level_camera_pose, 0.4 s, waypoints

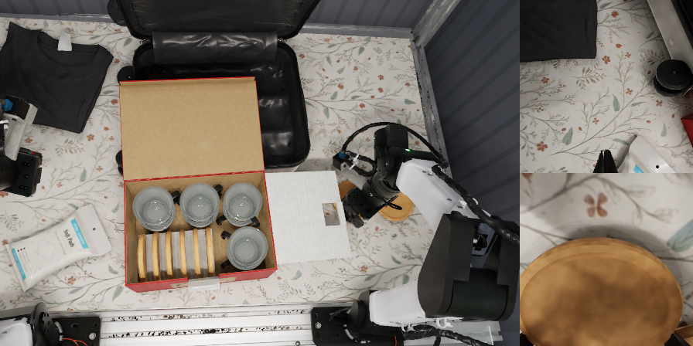R 333 864 266, 0 100 0, 77 0 64, 89. L -311 704 278, 13 83 55, 98 -1 -22, 0. Camera 886, 11 93 36, 99 -12 0
R583716316500600500577500564089 L422676319513583555598499478000

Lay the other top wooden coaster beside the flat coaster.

R583718315500600499577501564086
